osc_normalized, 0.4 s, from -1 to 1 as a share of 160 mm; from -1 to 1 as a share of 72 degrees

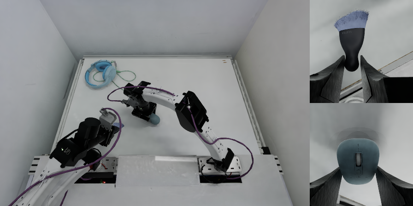R 254 38 41, -1 -1 -100, 91 -42 0, 56. L 132 232 111, 62 -34 -71, -50 -86 -2, 25. Camera -110 13 856, 49 0 -87, 0 -100 0

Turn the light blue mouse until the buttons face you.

[-0.006, -0.012, -0.012, -0.022, 0.026, 0.576, 0.65, 0.000, 0.000, 0.000, 0.000, 0.000, 0.000, 1.00]
